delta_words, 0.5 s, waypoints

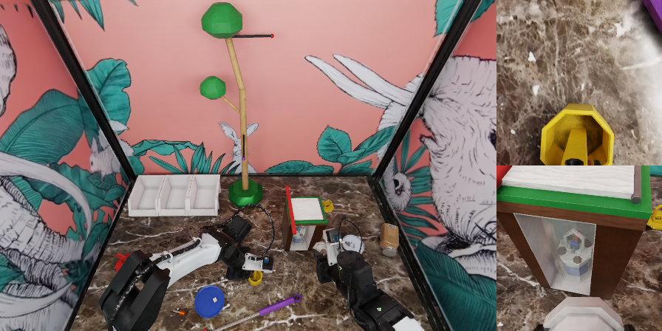R 216 715 340, -17 50 85, 98 -1 20, 45. L -4 832 319, 44 90 -6, -19 2 -98, 10. Camera 882, -1 71 70, 100 1 0

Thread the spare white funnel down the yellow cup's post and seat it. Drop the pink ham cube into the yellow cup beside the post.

R right 0 tipaway 0 close 45 L left 1 near 3 tipnear 1 cw 1 close 2
